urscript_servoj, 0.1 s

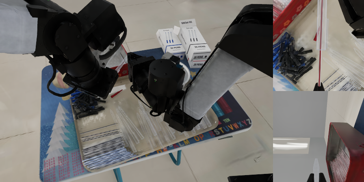R joints 53 122 42 78 32 89, 362 15 114, 94 35 -4, -2 -4 -100, 9. L joints -45 84 59 -46 -6 -16, 238 97 112, 31 -14 -94, -48 -88 -2, 0. Camera -72 42 491, 63 -7 -78, -7 -100 4
servoj([0.9164, 2.1309, 0.7300, 1.3555, 0.5563, 1.5567]) # right
rq_move(232) # right
servoj([-0.7854, 1.4720, 1.0225, -0.7944, -0.1134, -0.2754]) # left
rq_move(255) # left

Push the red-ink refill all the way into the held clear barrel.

servoj([0.9178, 2.1309, 0.7310, 1.3543, 0.5456, 1.5604]) # right
rq_move(255) # right
servoj([-0.7565, 1.5393, 1.0964, -0.7917, -0.0854, -0.2406]) # left
